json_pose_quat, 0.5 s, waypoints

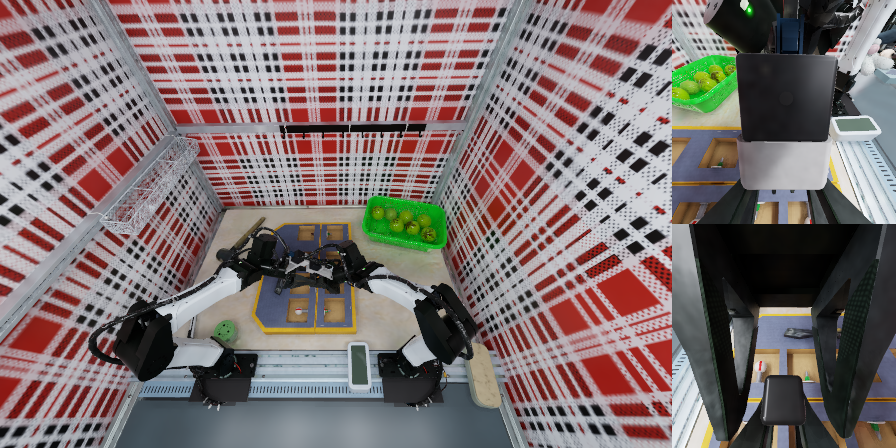R 230 15 160, 0 87 -48, 100 0 -1, 16. L 232 14 208, 0 -92 -38, -100 0 1, 42. Camera -123 -76 892, 65 1 -76, 0 -100 -1
{"right": {"position": [0.230, 0.015, 0.160], "rotation": [0.361, -0.612, -0.607, -0.357], "gripper": 0.016}, "left": {"position": [0.232, 0.014, 0.208], "rotation": [0.394, 0.589, -0.588, 0.390], "gripper": 0.042}}

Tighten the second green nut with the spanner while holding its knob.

{"right": {"position": [0.231, 0.015, 0.160], "rotation": [0.360, -0.612, -0.606, -0.358], "gripper": 0.000}, "left": {"position": [0.231, 0.014, 0.208], "gripper": 0.000}}
